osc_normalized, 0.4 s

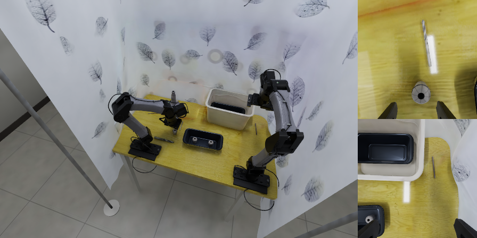R 269 -272 309, 45 0 -89, 2 -100 1, 92. L 175 193 81, 37 0 -93, -13 -99 -5, 49. Camera -570 -74 998, 65 21 -73, 31 -95 0

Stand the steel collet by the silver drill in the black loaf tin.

[0.000, 0.000, 0.000, 0.000, 0.000, 0.000, -1.00, 0.057, -0.011, 0.038, 0.030, 0.281, -0.012, -0.09]
